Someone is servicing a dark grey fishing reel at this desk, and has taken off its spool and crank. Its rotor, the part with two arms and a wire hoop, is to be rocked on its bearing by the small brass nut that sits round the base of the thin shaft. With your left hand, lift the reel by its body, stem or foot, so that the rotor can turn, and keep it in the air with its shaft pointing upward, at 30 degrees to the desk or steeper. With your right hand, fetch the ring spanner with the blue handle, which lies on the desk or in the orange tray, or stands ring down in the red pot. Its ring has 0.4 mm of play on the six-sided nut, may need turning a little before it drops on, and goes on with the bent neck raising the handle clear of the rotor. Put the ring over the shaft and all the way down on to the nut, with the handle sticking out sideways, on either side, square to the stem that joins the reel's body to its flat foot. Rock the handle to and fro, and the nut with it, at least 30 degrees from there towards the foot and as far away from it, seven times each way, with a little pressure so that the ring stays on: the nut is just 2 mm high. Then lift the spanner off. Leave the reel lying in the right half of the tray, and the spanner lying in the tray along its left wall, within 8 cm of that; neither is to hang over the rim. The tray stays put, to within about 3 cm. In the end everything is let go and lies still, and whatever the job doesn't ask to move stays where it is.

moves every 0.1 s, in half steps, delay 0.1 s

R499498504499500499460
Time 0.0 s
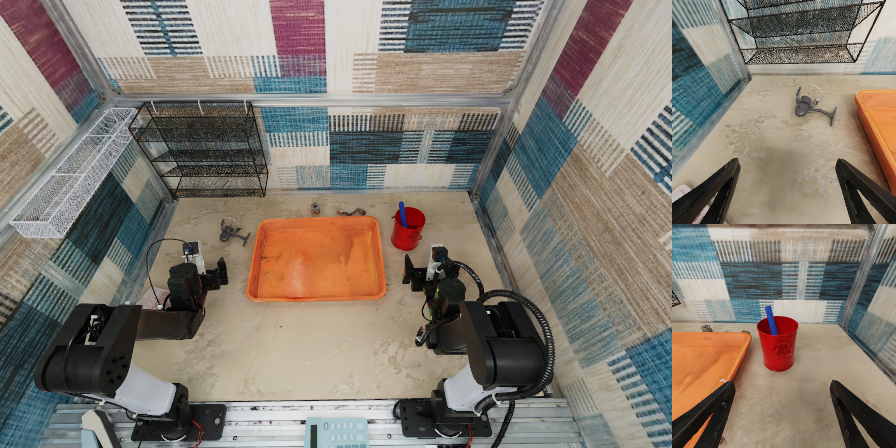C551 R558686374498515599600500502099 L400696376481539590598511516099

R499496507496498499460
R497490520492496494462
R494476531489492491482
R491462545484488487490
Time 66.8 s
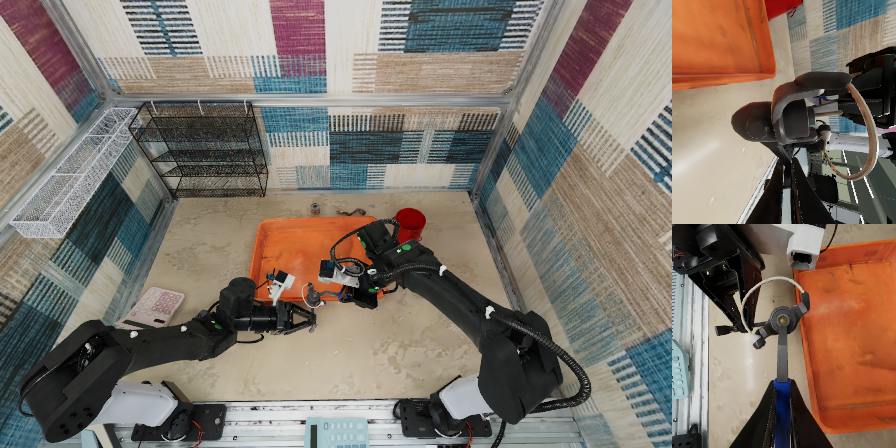C551 R500681340444583501502500600015 L484686328594532512534408481010

R482492544544376499490 L507496482499510499490
R480492537540390500490 L509494483499510499490
R486494520528422503490 L509494483499510499490
R492496506517448503490 L509494483499510499490
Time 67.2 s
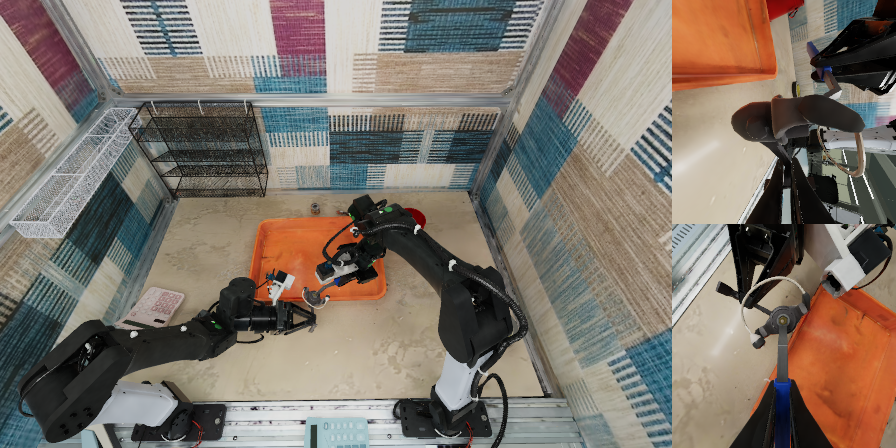C551 R497680349450586486448483583015 L484686328594532512534408481010

R499500493507474501490 L507496482499510499490
R500502492503490500490 L506498486499508499490
R507508482492520500490 L503498492
R516512473483548503490 L501498496
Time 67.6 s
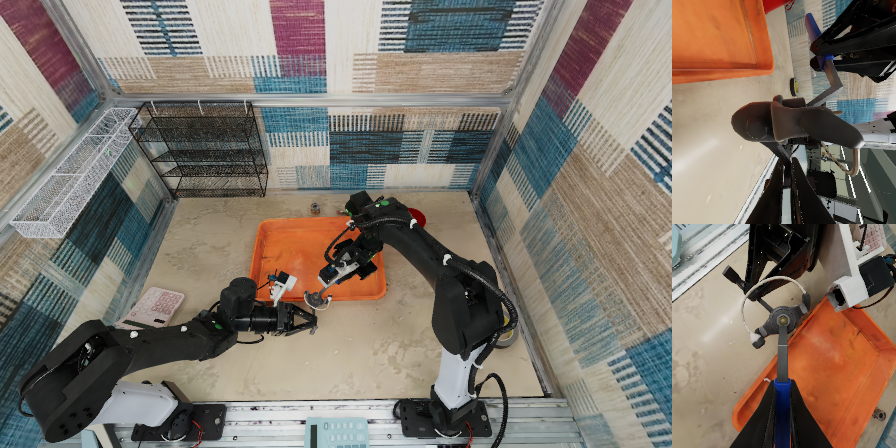C551 R497679349451586484437478574015 L485686326595531509533407480010

R521512456473580504490 L503496497
R523506449467604504490 L503492503
R514504443462622504490 L503490508506498497490
R504502439458634506490 L500492514507494499490
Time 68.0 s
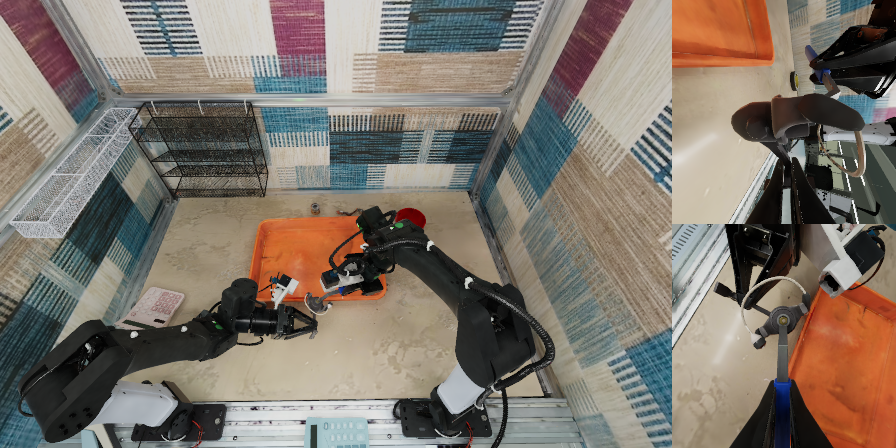C551 R500681343446584492461484591015 L485686324595532505532407482010

R492500441455636506490 L500492517507492499490
R480498441453636510490 L500492517506492500490
R473496450453624513490 L500492517506492500490
R469496458458612514490 L500492517506492500490
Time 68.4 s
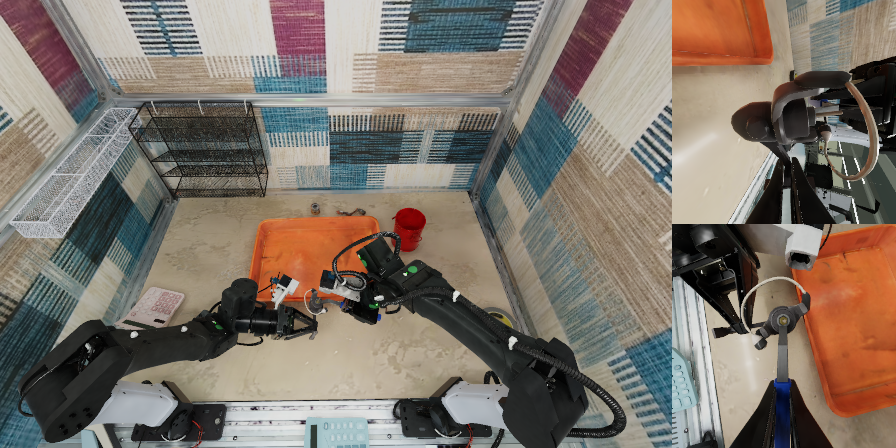C551 R501681332448584513523499597015 L485686323595532504532407481010

R473496476469582514490 L500492517506492500490
R482498487479554513490 L500492514504494499490
R487498496486532511490 L501492513504496499490
R493500499491518508490 L500492511504496499490
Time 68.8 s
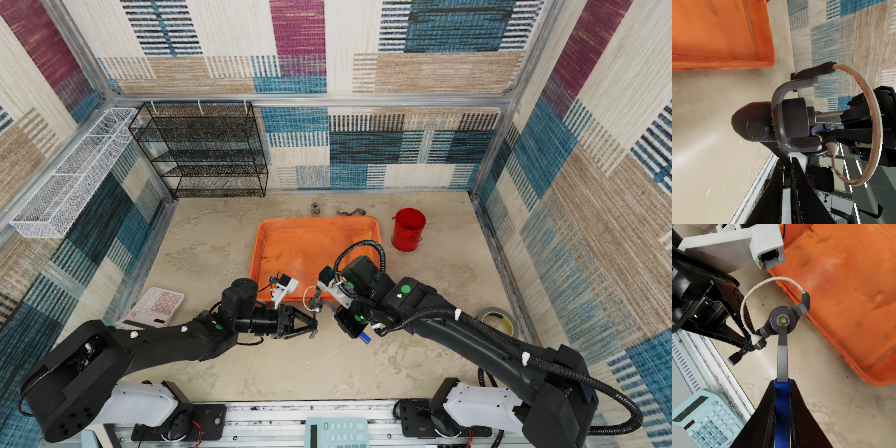C551 R498680327454586523563513577015 L485686324594532506533407481010

R494500500496510507490 L500492508
R497500500499506504490 L500492506
L500494506
L500494506
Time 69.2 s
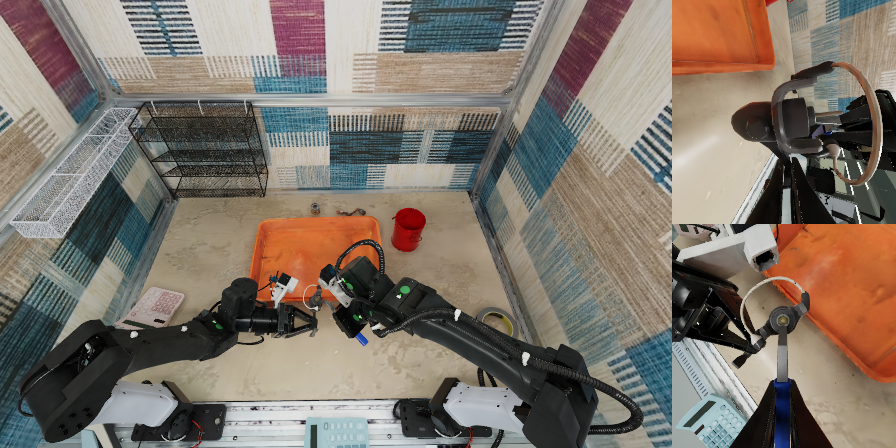C551 R497680327453585524566516573015 L485686325594532507533408481010

L500494506
L501494504
L501494504
L501494504
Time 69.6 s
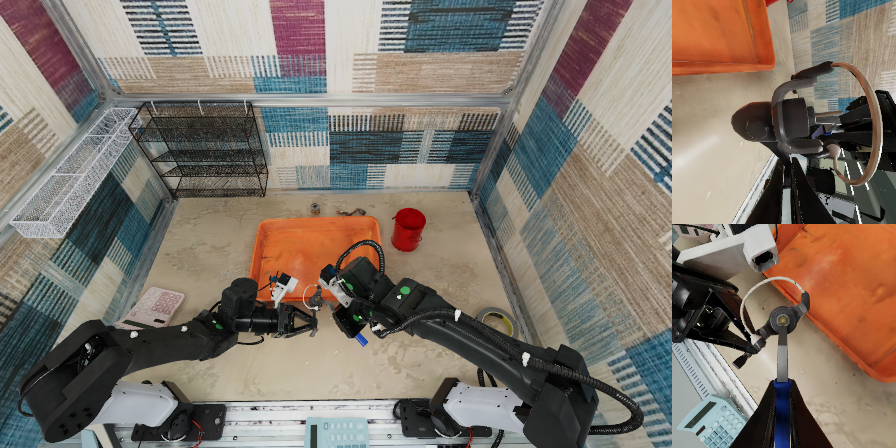C551 R497680327453585524567517572015 L485686325594532507533408481010

L500494503
L500492503
L500494503
L500494503
L500494503
R500496500 L500494503
R503492500 L500494503
R503488500 L500494503
R506484500 L500494503
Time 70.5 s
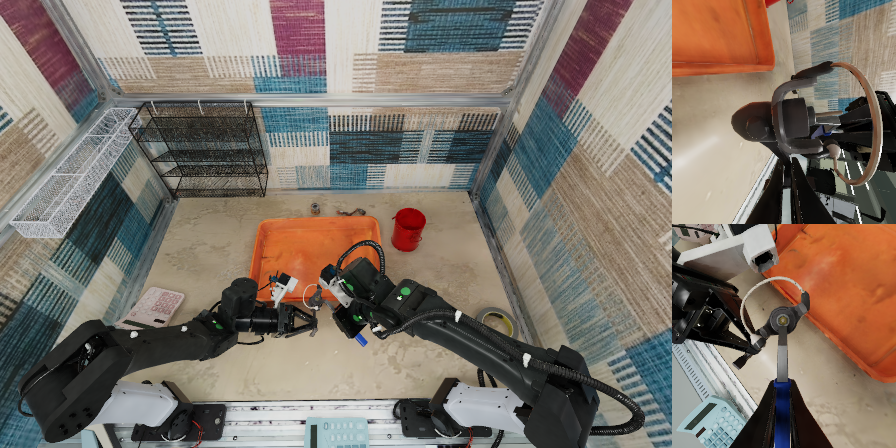C551 R497680327453584525567517572015 L485686325594532507533408481010

R506480500499498499490 L500496503
R508474500 L499496501
R510470499
R511466497 L497504500
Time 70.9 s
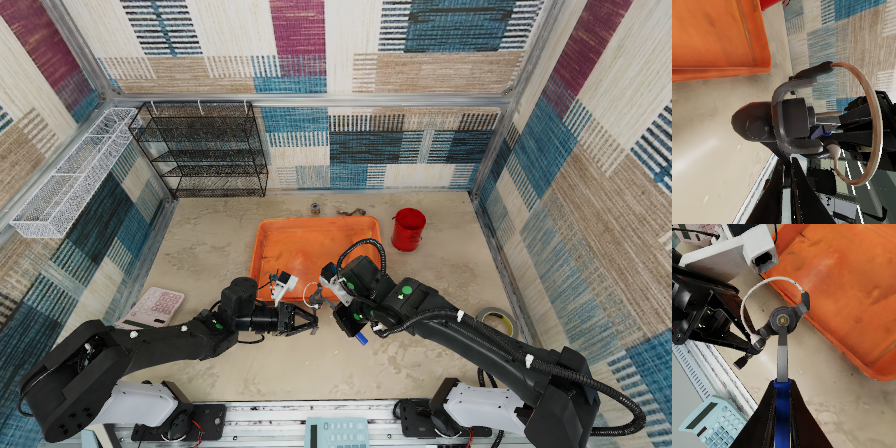C551 R497679327453584525568517572015 L485685326595531508532407479010

R513462496 L494508497
R514456494 L494512497494498503490
R516452493 L492518497493498504490
R516450493 L490524496490496507490
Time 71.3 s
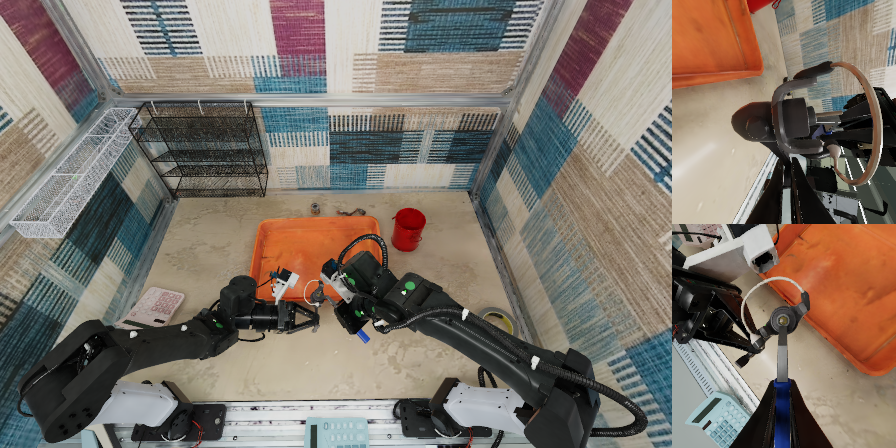C551 R498675327454585525568516571015 L486682326596527507528407476010

R517448492 L489532497487496510490
R518446493 L486538497484494513490
R518444493 L486546497482492516490
R517448494 L483552497480490517491
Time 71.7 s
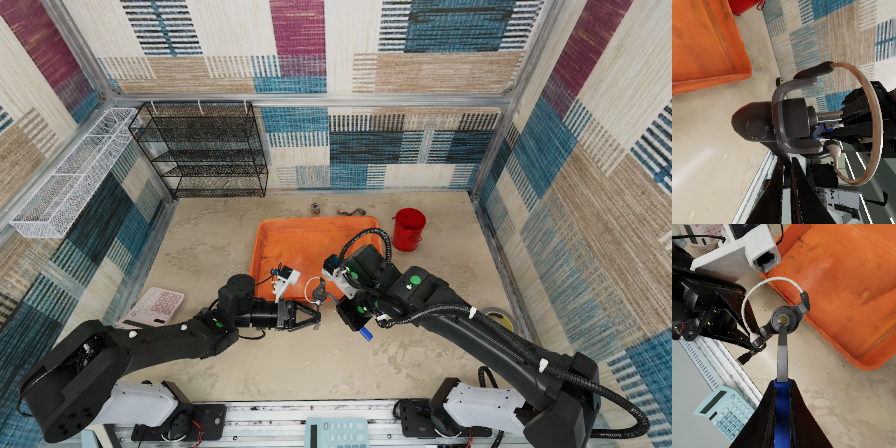C551 R499670327454586523568517572015 L487678326597522506523407470010

R517450494 L482558499477488520490
R514454497 L480562497476488521490
R513456499 L480564497476488521490
R513458501 L479566499475488520490
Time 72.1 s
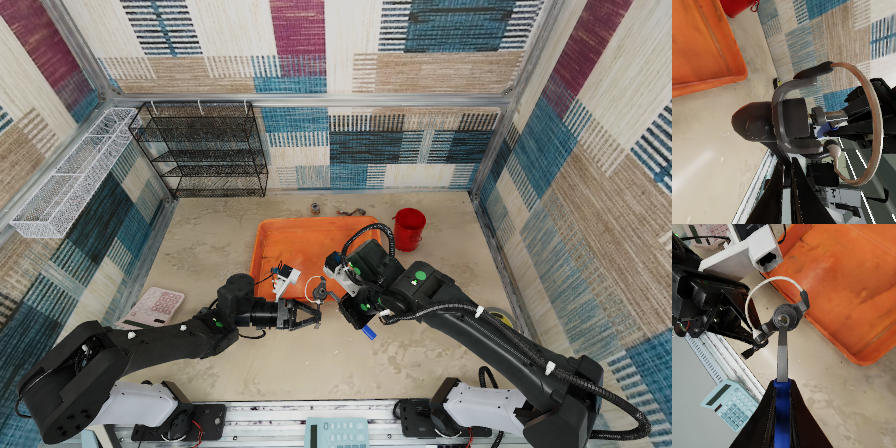C551 R501667326454586522567517572015 L488677326598521505522408468010

R513460501 L480566500473488521490
R511462503 L480568500473488521490
R511466503 L479570499472488523490
R511468503 L479570499472488523490
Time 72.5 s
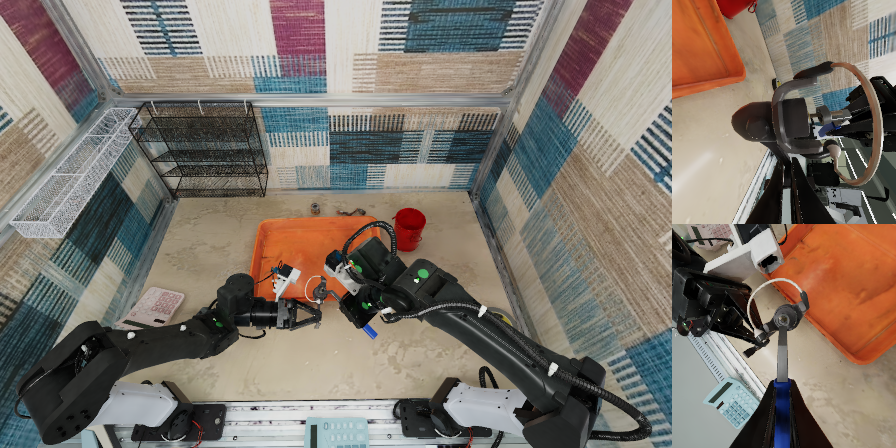C551 R501666326454586521567518572015 L488676326598520505521408467010

R511468503 L479570499472488523490
R511468503 L477570500472488523490
R511468503 L477570500472486523490
R510468504 L480570497472488523490
R510468504 L480570497472488523490
R508474503 L480570497472488523490
R507480501 L480570497472488523490
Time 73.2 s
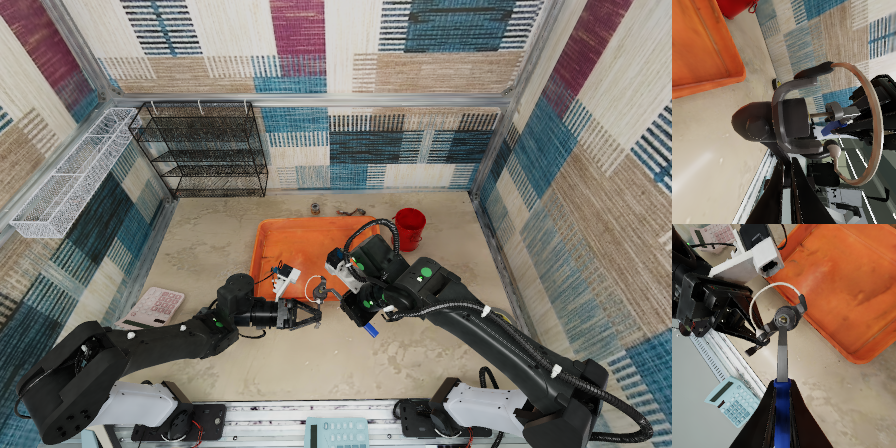C551 R501664326453586522567518572015 L488676326598520505521408467010

R507482501 L480570497472488523490
R507482501 L479570499472488523490
R507482501 L479570499472488523490
R507482501 L480570497472488523490
R506484500 L480568497473488521490
R504490501 L480568497473488521490
R499496504 L479568496473490521490
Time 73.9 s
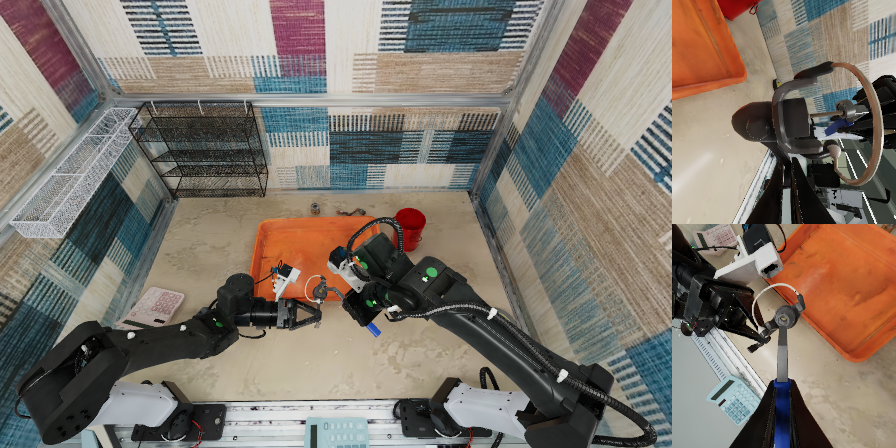C551 R503662325453585523567518572015 L488676326598521506521408467010

R494496506 L480568494473490521490
R493496507 L480568494473490521490
R493496507 L480568494473490521490
R493496507 L479568496473490521490
R493496507 L480568494473490521490
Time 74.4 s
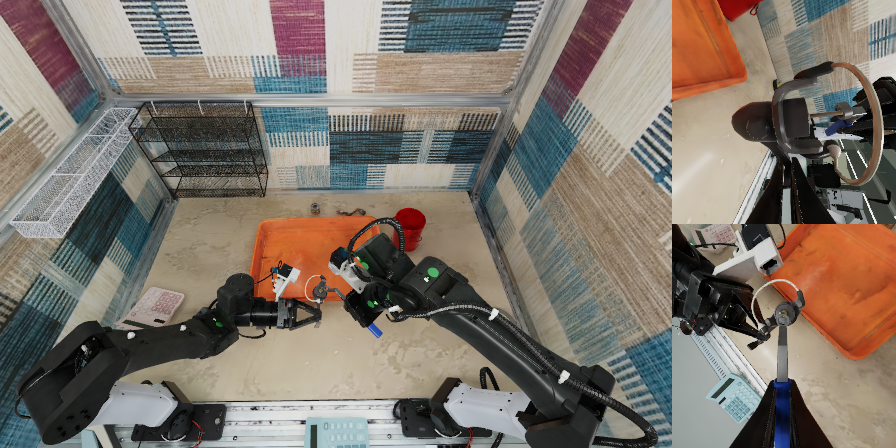C551 R503662325454586522567517572015 L488677326598521507522408467010

R493496507 L482566490473492521490
R493496507 L482564490475492520491
R493496507 L482562490473494518490
R493496507 L482560490475494517491
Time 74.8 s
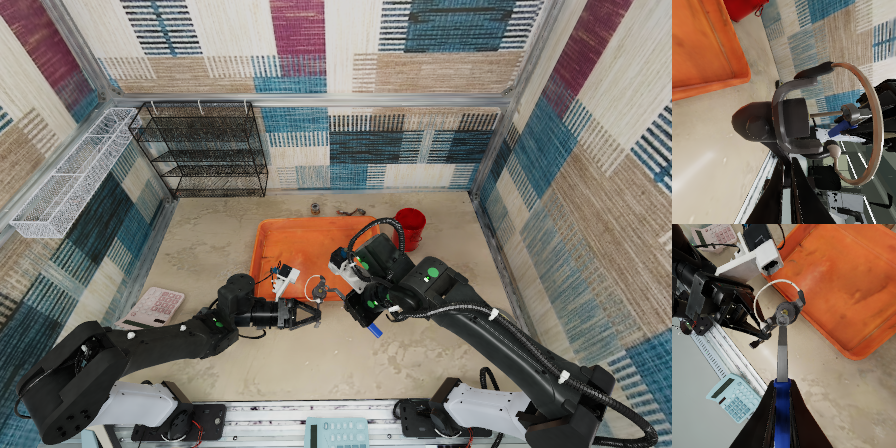C551 R503662325454586522567517572015 L488677327597522508523408468010

R493496507 L483560489475494517490
R494496506 L483560489475494517490
R494498503 L483560489475494517490
R496498501 L483560489476494518490
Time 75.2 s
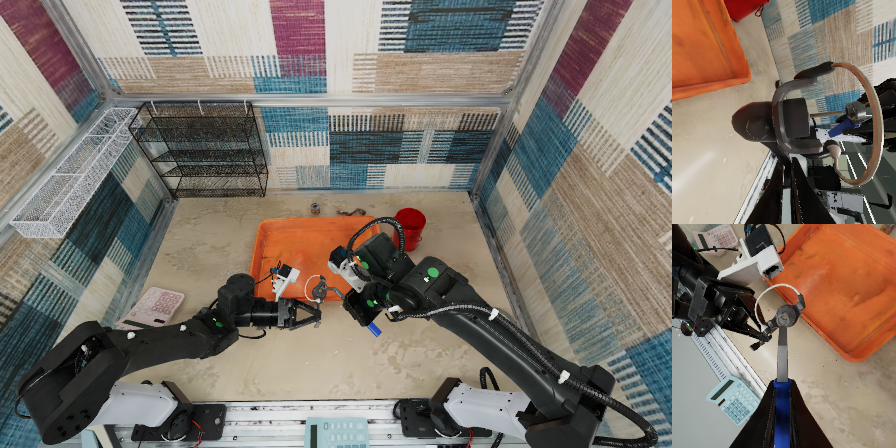C551 R503662326453585523567517573015 L488677327597522508523408469010

R497500503 L483560489476494518490
L483560489476494518491
L483560489476494518491
L483560489476494518490
L483556489477496517491
L487544490482496513490
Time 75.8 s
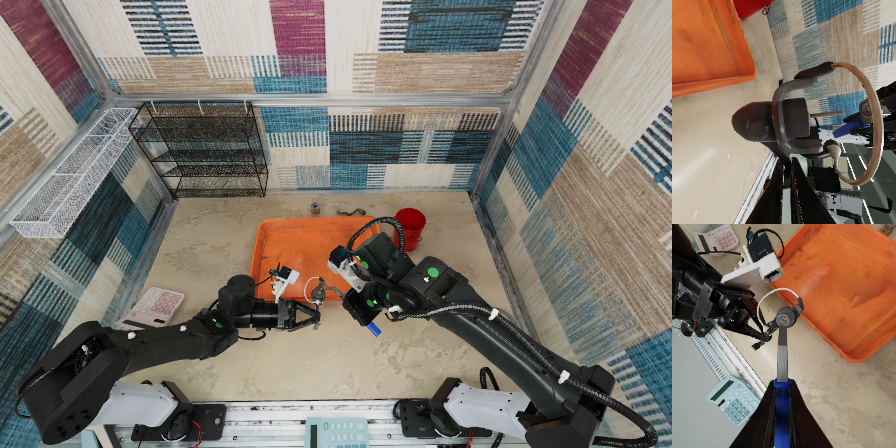C551 R502662326453585523566517573015 L487679327597524508526408471010

L493530493486498508490
L496520496489498506491
L496518496492500506491
L496518496492500506490
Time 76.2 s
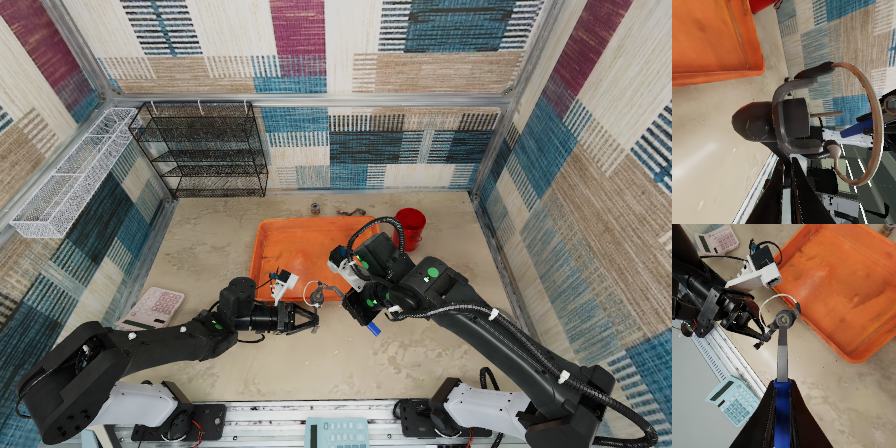C551 R502662326452585523566517573015 L486683326596528508529407476010

L496518496492500506490
L496516496493500504491
L496516496493500504490
L496516496493500504491
L496516496493500504490
R513498510499506499490 L497516500493500507491
R525498520499512499490 L500514503491498508491
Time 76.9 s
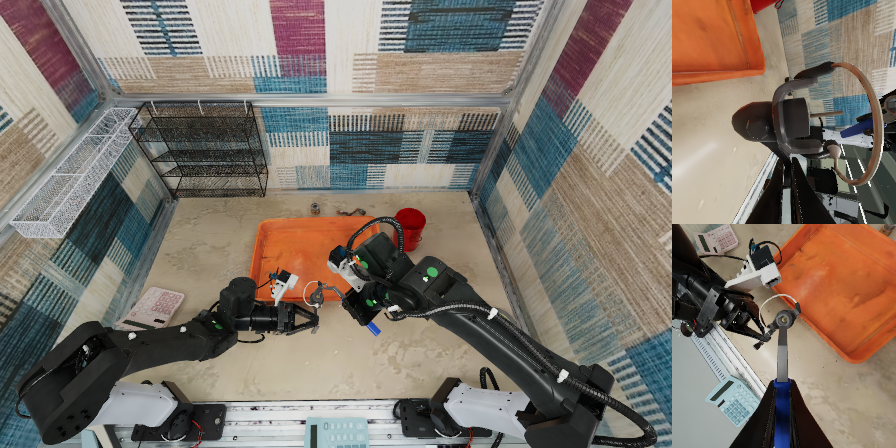C551 R502662326453585523567517573015 L486683326596528508530407476010

R558496541499528499490 L504508516491496511491
R583500552497540500490 L511498528494494514491
R597498553497544500490 L520488545496490518491
R595496544497542500490 L523488554496488524491
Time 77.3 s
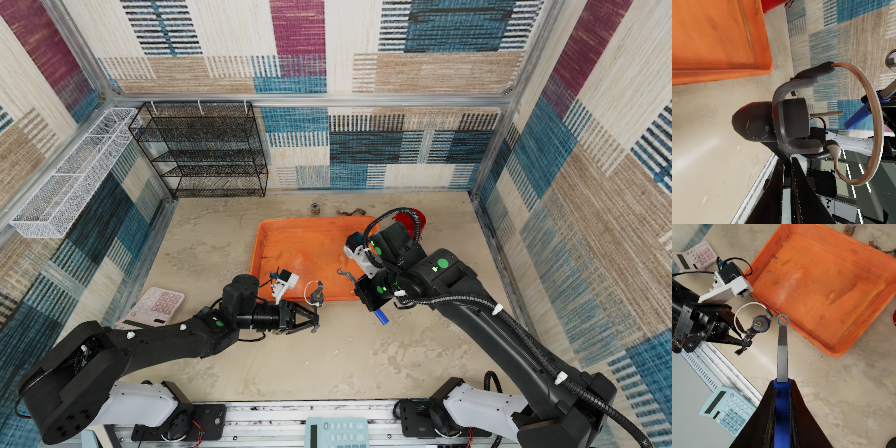C551 R511661335457585532578517560015 L486683328594533509534408480010

R566498521497526500490 L524498564493486533491
R542500506496516499490 L524508564491486540490
R518500493 L525520568490486547490
R509498489 L522532568490486552491
